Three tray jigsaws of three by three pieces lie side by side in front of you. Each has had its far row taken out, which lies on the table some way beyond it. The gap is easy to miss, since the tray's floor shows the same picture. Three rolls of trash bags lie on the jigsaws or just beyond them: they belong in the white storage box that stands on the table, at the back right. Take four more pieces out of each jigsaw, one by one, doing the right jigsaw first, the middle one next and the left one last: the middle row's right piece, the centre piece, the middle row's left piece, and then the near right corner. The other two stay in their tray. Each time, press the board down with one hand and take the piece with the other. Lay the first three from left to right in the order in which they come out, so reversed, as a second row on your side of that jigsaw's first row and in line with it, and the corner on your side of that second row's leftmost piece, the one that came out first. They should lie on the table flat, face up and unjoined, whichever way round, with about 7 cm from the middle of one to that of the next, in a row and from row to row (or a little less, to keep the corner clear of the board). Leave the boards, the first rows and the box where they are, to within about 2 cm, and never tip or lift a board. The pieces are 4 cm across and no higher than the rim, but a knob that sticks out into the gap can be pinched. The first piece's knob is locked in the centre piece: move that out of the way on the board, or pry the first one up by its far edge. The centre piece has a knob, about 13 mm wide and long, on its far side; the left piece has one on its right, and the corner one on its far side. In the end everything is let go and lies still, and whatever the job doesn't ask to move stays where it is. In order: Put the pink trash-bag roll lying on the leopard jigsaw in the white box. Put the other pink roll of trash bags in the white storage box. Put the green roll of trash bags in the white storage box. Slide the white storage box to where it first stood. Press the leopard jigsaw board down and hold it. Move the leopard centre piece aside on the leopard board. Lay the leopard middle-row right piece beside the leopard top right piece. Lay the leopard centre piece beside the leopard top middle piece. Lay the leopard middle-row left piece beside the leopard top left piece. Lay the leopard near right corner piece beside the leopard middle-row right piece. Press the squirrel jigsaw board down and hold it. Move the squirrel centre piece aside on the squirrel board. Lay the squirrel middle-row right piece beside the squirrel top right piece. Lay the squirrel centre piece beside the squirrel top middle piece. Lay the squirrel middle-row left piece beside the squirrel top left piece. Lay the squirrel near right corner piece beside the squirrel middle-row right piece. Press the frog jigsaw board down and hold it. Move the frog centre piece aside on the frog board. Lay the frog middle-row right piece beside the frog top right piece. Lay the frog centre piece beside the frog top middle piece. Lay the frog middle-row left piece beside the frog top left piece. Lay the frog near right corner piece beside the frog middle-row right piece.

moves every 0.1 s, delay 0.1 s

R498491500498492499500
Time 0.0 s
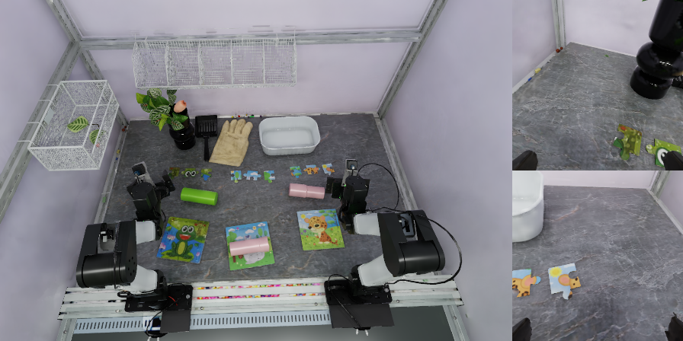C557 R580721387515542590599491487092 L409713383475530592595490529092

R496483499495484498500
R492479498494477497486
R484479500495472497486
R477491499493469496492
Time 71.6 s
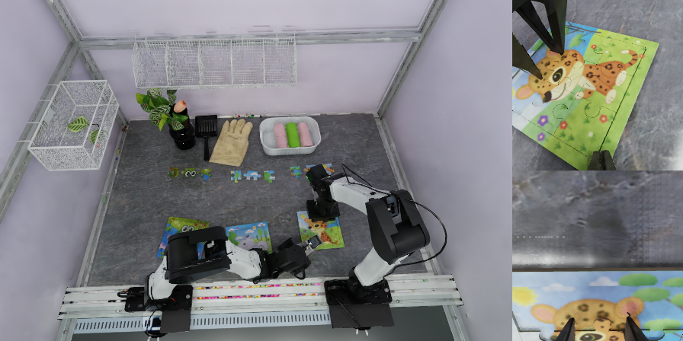C557 R555740352501600499600499506032 L544738326565557549551514415000

R502505497497500499500 L497506499
R502505497 L497506499
R502504497 L497506498
R502504497 L497506498
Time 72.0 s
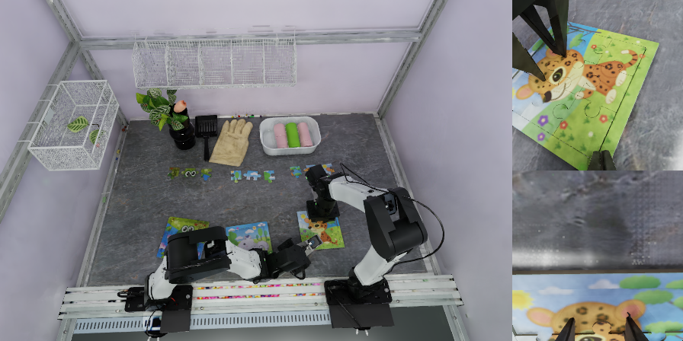C557 R555741351501600498600499506032 L544738326565557549551514415000

R502505497 L497506499
R502504497 L497506499
R502504497 L497506499
R502504497499500500475 L497506498
R502504497499500500476 L497506498
R503504497499499499488 L497506498
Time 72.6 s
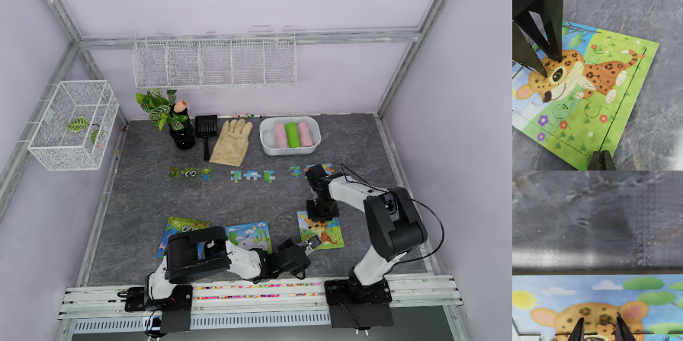C557 R555741352501600498600499506011 L544738326565557549551514415000

R502504496 L497506499
R501504496 L497506499
R501504496 L497506499
R501500497 L497506498
R501496498500500500500 L497506498
R501492498 L497506498
R501489498 L497506498
R501486499 L497506499
R501482499 L497506498
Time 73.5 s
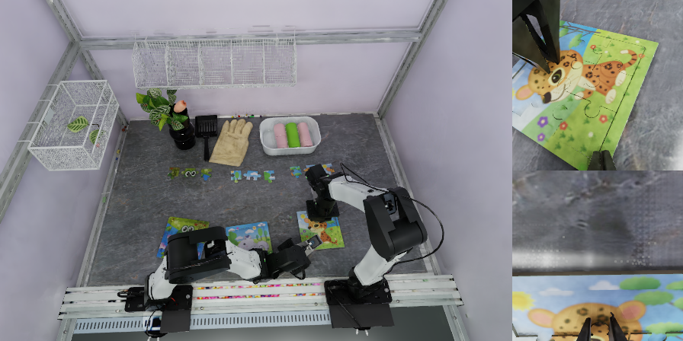C557 R555741352501600497600499507011 L544738326565557549551514415000

R500483501 L497506498
R500484501 L497506498
R500486501 L497506499
R499486502503500501500 L497506499
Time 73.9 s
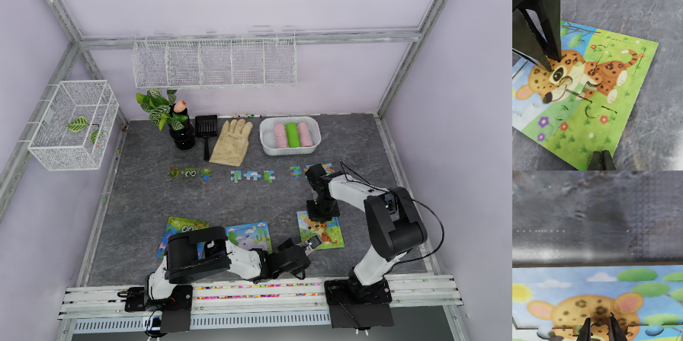C557 R556740351502600495600499507011 L544738326565557549551514415000

R498486504504499502500 L497506498
R499487504504500502500 L497506498
R499489504503500501500 L497506498
R499494502 L497506499
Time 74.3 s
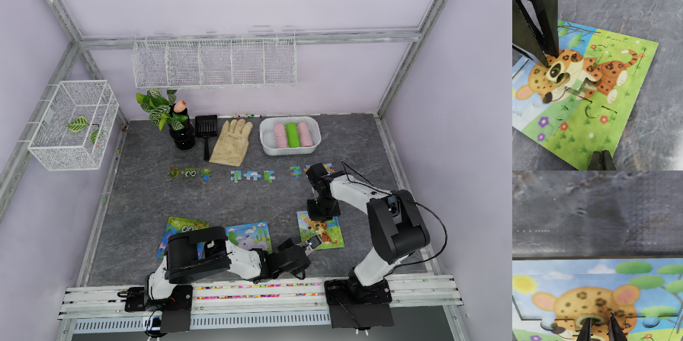C557 R555737351501600498600499507011 L544738326565557549551514415000

L497506498
L497506498
L497506498499501503500
L497506499
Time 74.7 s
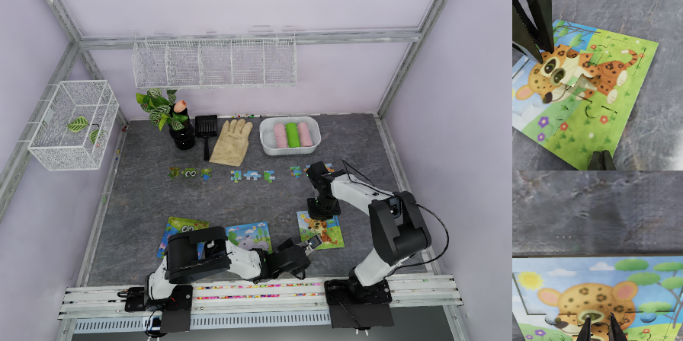C557 R555736351501600498600500506011 L544738326565557549551514415000

L497506498
R497499500500491500500 L497506497
R494497500500483500500 L498506497
R491497500500477500500 L497506498
R487498500500473500500 L497506498
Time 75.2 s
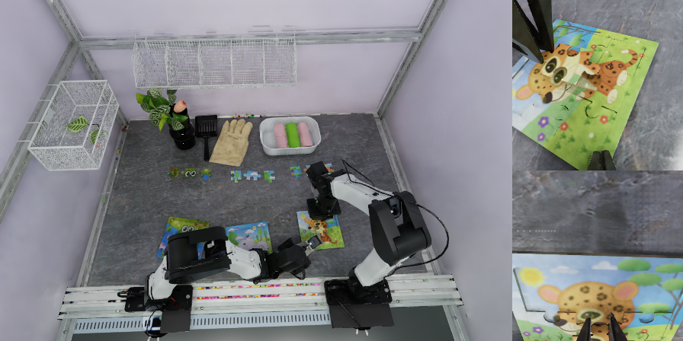C557 R555736351501600498599500514011 L544738326565558549551514415000

R486500499500471500500 L497506498
R486501498500471500500 L498505497
R487502498499471500500 L498506497
R487502498499470500500 L497506497
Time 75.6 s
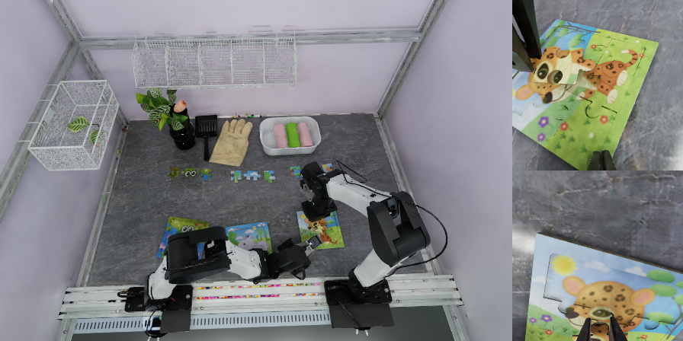C557 R551735351500600499592500540011 L544738326565558549552514416000

R487503498499470500500 L497506497
R487505496499470499500 L497506498
R488505495498470499500 L497506497
R488505495499470499500 L498506497
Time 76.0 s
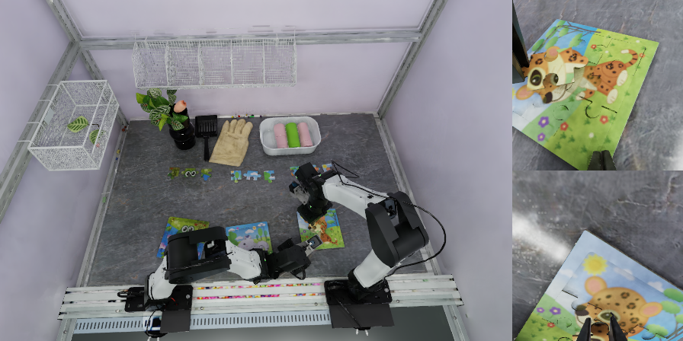C557 R547734350500600500577500564011 L544738326565558549552514416000

R489505496499470499500 L498506497
R489505495499470499500 L497506498
R490505495499470499500 L498506497
R490505495499470499500 L498506497
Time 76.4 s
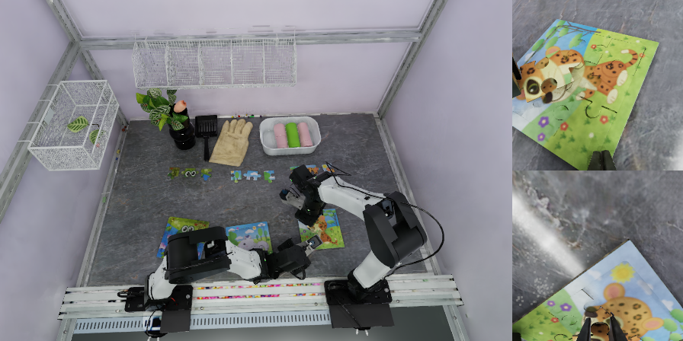C557 R544734349500600500556500583011 L544738326565558549552514416000

R490505495499470499500 L497506497
R490505495499470499500 L497506498
R491507495499470499500 L497506497
R492509495499470499500 L498506497
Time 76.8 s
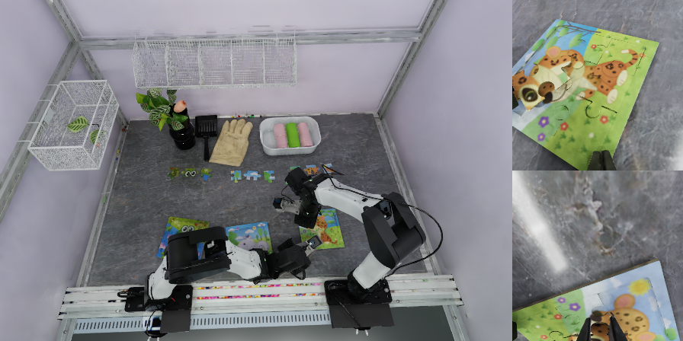C557 R541734347500600500530500595011 L544738326565558550552514416000

R495514494499470499500 L497506497
R497518493499470499500 L497506497
R499520493498478498500 L498506497
R501519493498486498500 L497506497
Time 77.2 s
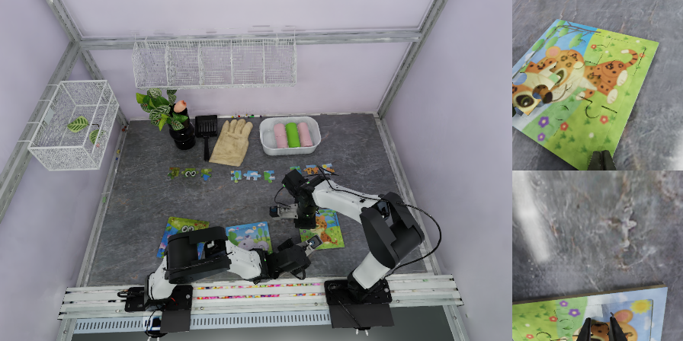C557 R539736347499600501503499600011 L544738326565558550552514416000

R501515494498492498500 L497506497
R502512495498496498500 L497506497
R502506495498497498513 L498506497
R502503494497498498513 L497506497
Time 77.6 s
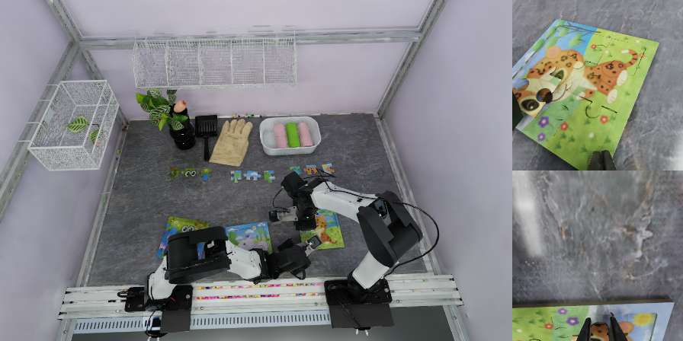C557 R539737346499600501495499600012 L544738326565558550552514416000

R502498494497498498509 L497506497
R502493494498498498500 L498506497
R515490497500499499500 L497506497
R529488499502499500500 L497506498
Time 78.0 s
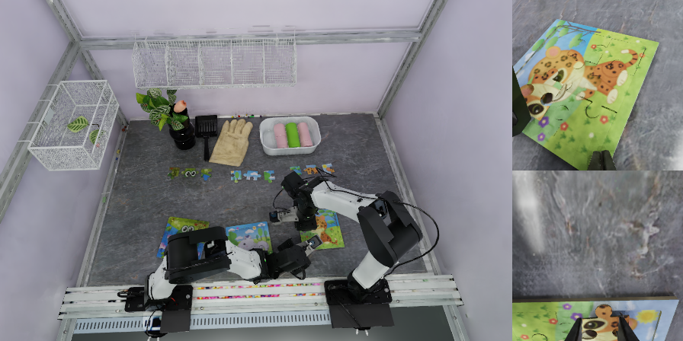C557 R539737346501600500494500600023 L544738326565558550552514416000

R538488499503499501500 L497506497
R533495496 L498506497
R528503493499497498500 L498506497
R524507493498496498500 L497506497
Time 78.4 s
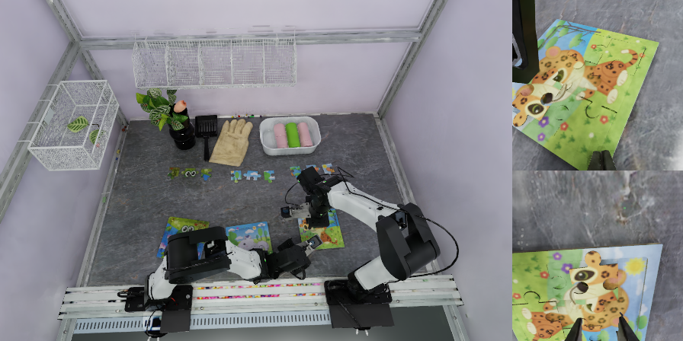C557 R548731348498600505496495600023 L544738326565558550552514416000

R525508493499497499500 L498506497
R522506496 L498506497
R517505497 L498506497
R510505498 L497506498
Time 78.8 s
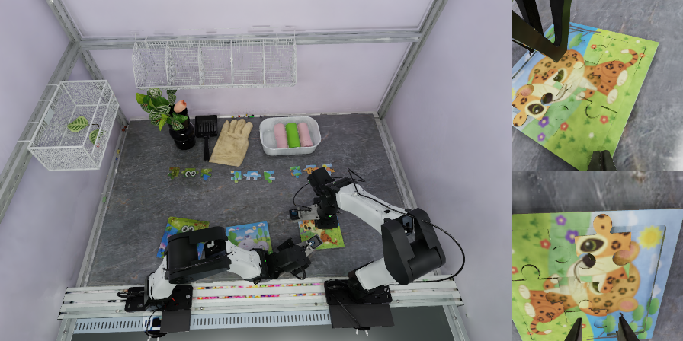C557 R555732346499600505495495600023 L544738326565558550552514416000

R506509497 L497506498
R503511497 L497506497
R503514496 L498505497
R502512496 L498506497
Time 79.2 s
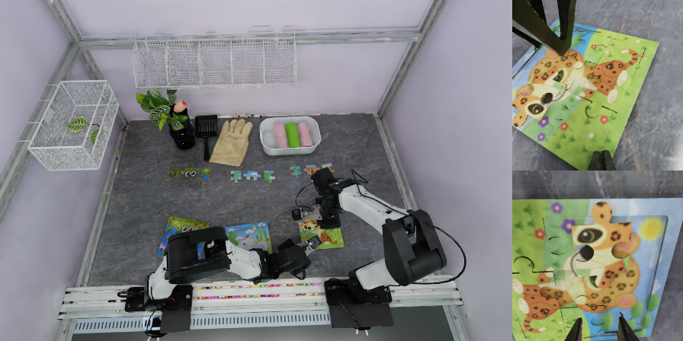C557 R557733347499600506493494600023 L544738326565558550552514416000

R502513496 L497506497
R502514496 L497506497
R502513496 L497506497
R502512495 L498506497
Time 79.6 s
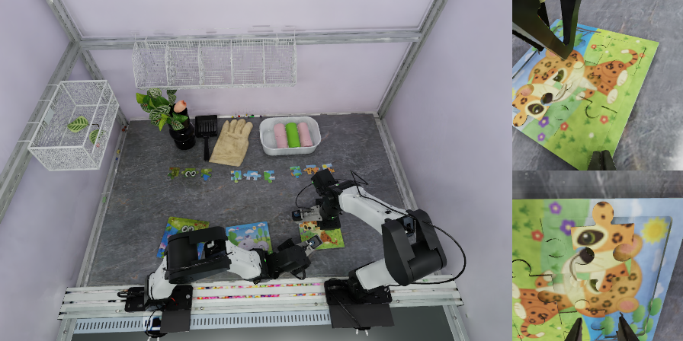C557 R557735347498600506493493600023 L544738326565558550552514416000

R503510495 L498506497
R503510494 L498506497
R503510494 L498506497
R503510494 L498506497
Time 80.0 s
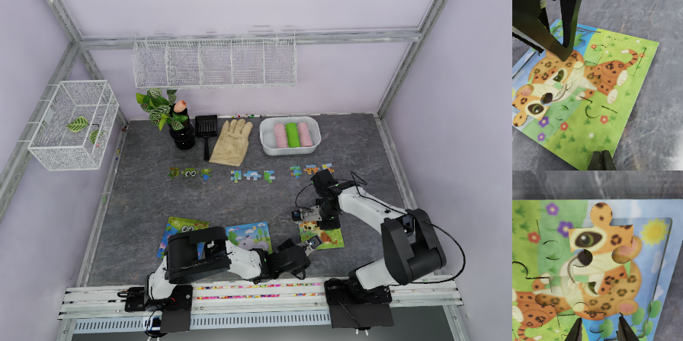C557 R557735347498600507493493600023 L544738326565558550552514416000

R502508495 L497506497
R501504497 L497506497
L498506497
L498506497
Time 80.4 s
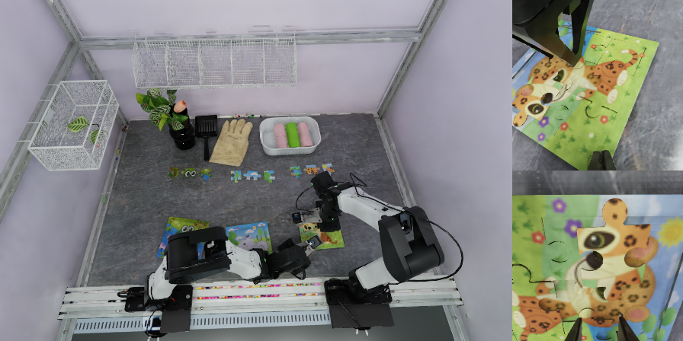C557 R557737346499600505493495600023 L544738326565558550552514416000

L497506497
L497506497
R501503497 L498506497
R502507495497499499500 L497506497
R502507495496499499500 L497506497
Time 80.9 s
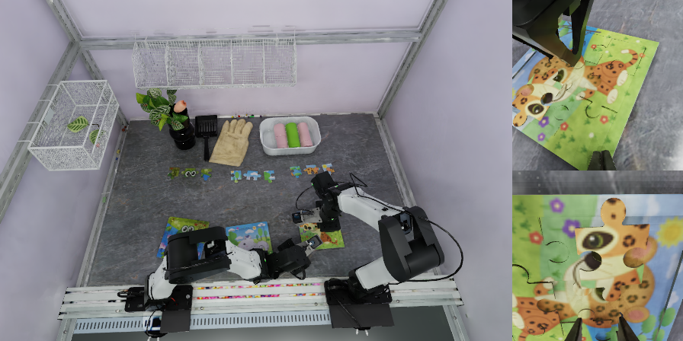C557 R558738346499600504493496600023 L544738326565558550552514416000

R501506496496499499500 L498505497
R501503498 L498506497
L497506497
R500502498499500500500 L497506497
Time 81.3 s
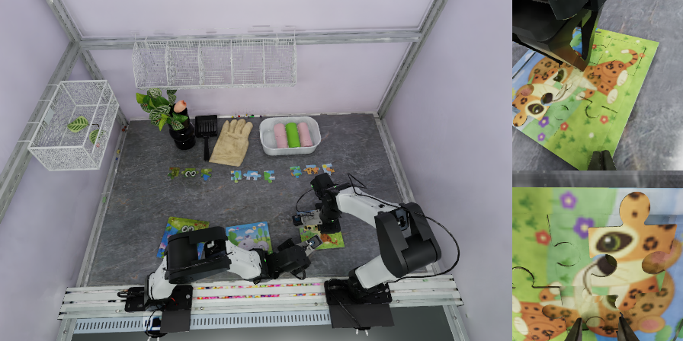C557 R558740345501600501492499600023 L544738326565558550552514416000

R500505497497500500500 L497506497
R500506496497500499500 L497506497
R500505496497500499500 L497506497
R500504497 L498506497
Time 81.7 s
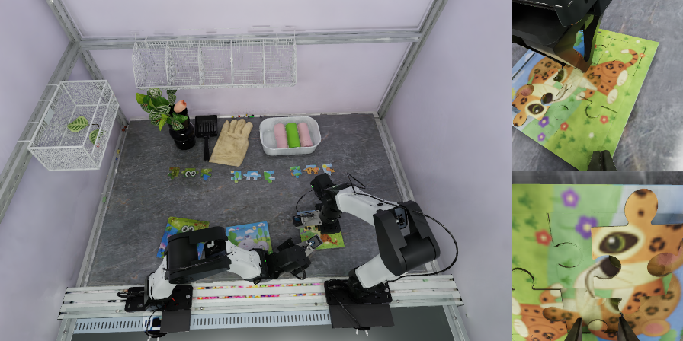C557 R559741344501600500492500600023 L544738326565558550552515416000

R500504497 L498506497
R500504497 L497506497
R500504497 L497506497
R500504497 L498506497
R500504497 L497506497
R500504497498500500485 L498505497
R500504497498500500485 L497506497
R500504496497500499493 L498506497
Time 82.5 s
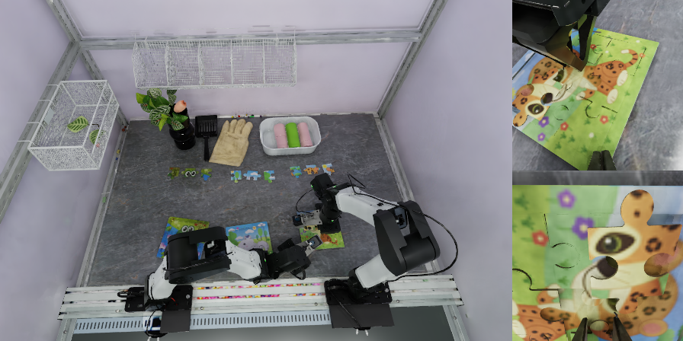C557 R559741345501600500492500600013 L544738326565558550552515416000

R500502495497500499500 L497506497
R500502495 L498506497
R500502495 L497506497
R500498496498500500500 L498506497
R499494498499500500500 L498506497
R500490498 L497506497
R500487498 L498506497
R499484499 L498506497
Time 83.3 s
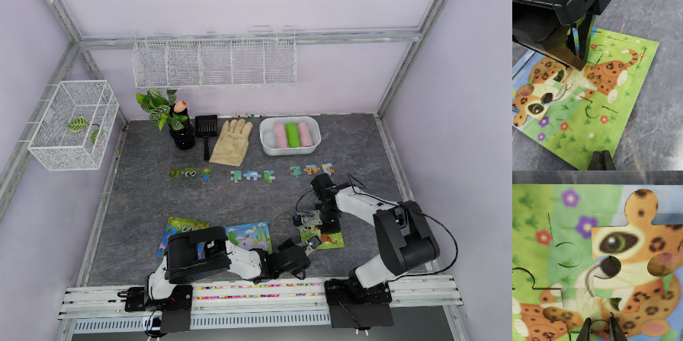C557 R559740344501600499492501600011 L544738326565558550552515416000

R499481501 L498506497
R498483501 L498506497
R498486502 L498506497
R498489504 L498506497
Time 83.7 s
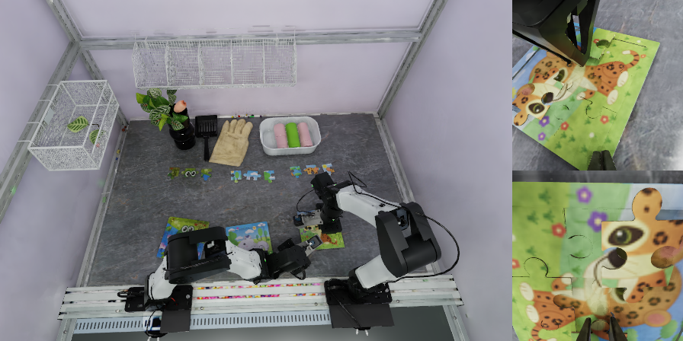C557 R559738343502600497492503600011 L544738326565558550552515416000

R497490505503500501500 L498506497
R497490506503500501500 L498506497
R497490506503500502500 L498506497
R497491506503501501500 L498506497
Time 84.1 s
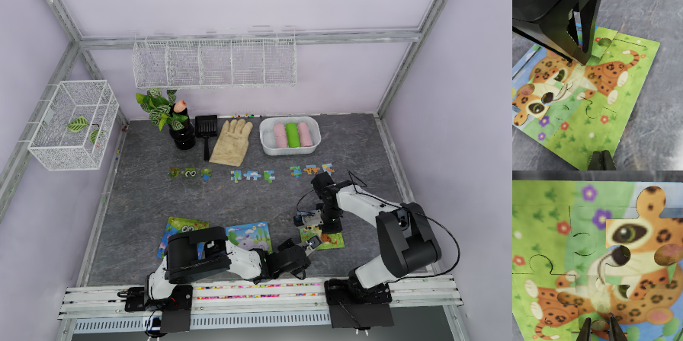C557 R559738343502600497492503600011 L544738326565558550552515416000

R498494503 L497506497
R499498501 L498506497
L498506497
L498506497
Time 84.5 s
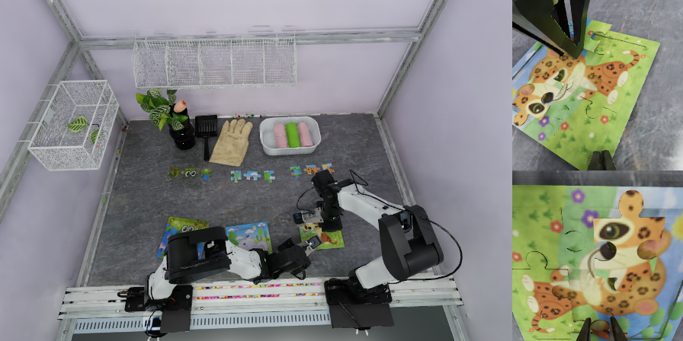C557 R559736344501600499492501600011 L544738326565558550552515416000

L498506497
L498506497
R496497507 L498506497
R492493513 L498506497
